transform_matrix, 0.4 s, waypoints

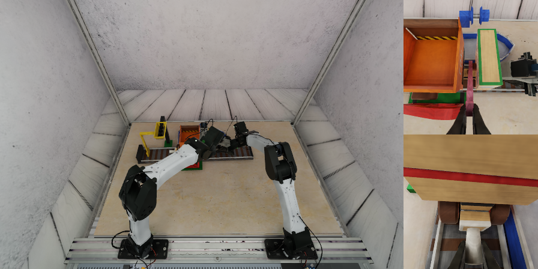R 489 -28 39, 6 82 -57, 99 4 16, 17. L 405 53 190, 70 4 -71, 4 -100 -1, 8. Camera -125 54 880, 66 1 -75, 0 -100 -1
right matrix: -0.151 0.987 0.055 0.489 0.571 0.041 0.820 -0.028 0.807 0.155 -0.570 0.039; gripper: 0.017
left matrix: 0.709 0.041 0.704 0.405 0.022 -0.999 0.035 0.053 0.705 -0.010 -0.710 0.190; gripper: 0.008

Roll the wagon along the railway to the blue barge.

right matrix: -0.156 0.986 0.052 0.489 0.562 0.046 0.826 -0.027 0.812 0.158 -0.562 0.041; gripper: 0.010
left matrix: 0.707 0.019 0.707 0.402 0.028 -1.000 -0.002 0.046 0.706 0.021 -0.707 0.195; gripper: 0.000
